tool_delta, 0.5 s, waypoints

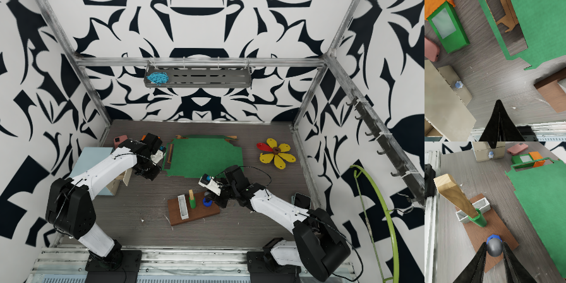R -7 797 348, -70 68 23, 32 1 95, 26. L -269 782 431, -13 98 18, 86 20 -47, 0. Camera 914, 1 78 62, 100 -1 0

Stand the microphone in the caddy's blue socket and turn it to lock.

R499497502521499478474 L503438501530491505500
